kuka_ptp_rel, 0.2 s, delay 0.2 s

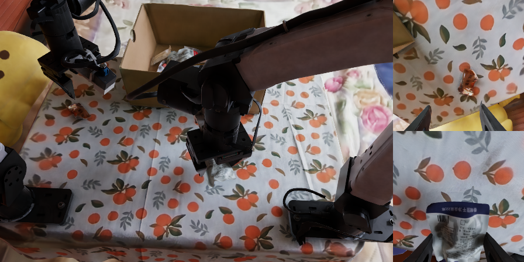R joints 69 91 55 -55 -2 47, 82 -69 47, -5 1 -100, 38 -93 -3, 59. L joints -18 91 64 -66 0 105, 248 230 84, -4 1 -100, -85 53 4, 56. Camera -198 -43 557, 58 3 -81, 5 -100 0

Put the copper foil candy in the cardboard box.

R: PTP_REL {A1 -1.69, A2 -0.10, A3 5.69, A4 -6.00, A5 -0.16, A6 1.07}
R: GRIP(54.6)
L: PTP_REL {A1 0.63, A2 -0.13, A3 -1.07, A4 0.71, A5 0.14, A6 1.07}
L: GRIP(57.7)
